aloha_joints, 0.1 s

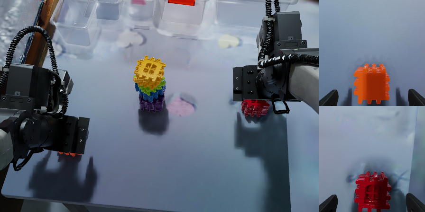R joints 3 95 58 -28 2 3, 379 -217 76, 42 -1 -91, -2 -100 0, 85. L joints -7 74 39 -30 1 3, 282 190 72, 41 -8 -91, -18 -98 0, 86. Camera -31 -20 733, 49 2 -87, 0 -100 -2
[-0.125, 1.298, 0.684, -0.526, 0.024, 0.045, 0.91, 0.048, 1.665, 1.021, -0.493, 0.032, 0.061, 0.90]

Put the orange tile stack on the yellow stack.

[-0.125, 1.298, 0.683, -0.526, 0.025, 0.046, 0.92, 0.048, 1.665, 1.021, -0.493, 0.032, 0.061, 0.91]
